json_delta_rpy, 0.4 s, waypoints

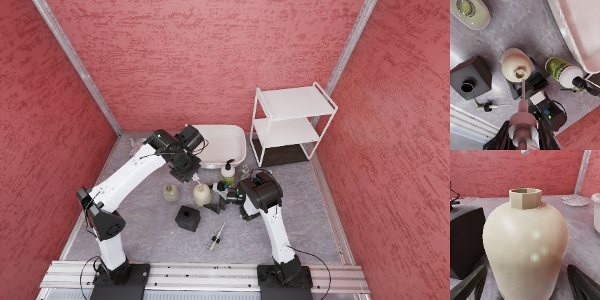R 315 2 39, 11 99 -8, 99 -11 0, 90. L 298 43 248, 18 -16 -97, 77 -59 25, 30. Camera -110 -89 898, 64 1 -77, 1 -100 0

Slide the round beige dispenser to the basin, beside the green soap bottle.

{"right": {"position": {"x": 0.2, "y": 16.0, "z": -2.2}, "rotation": {"roll": 0.2, "pitch": 0.0, "yaw": -0.1}}, "left": {"position": {"x": 0.2, "y": -1.1, "z": -2.0}, "rotation": {"roll": 0.3, "pitch": 0.5, "yaw": -0.2}, "grip": 0.21}}
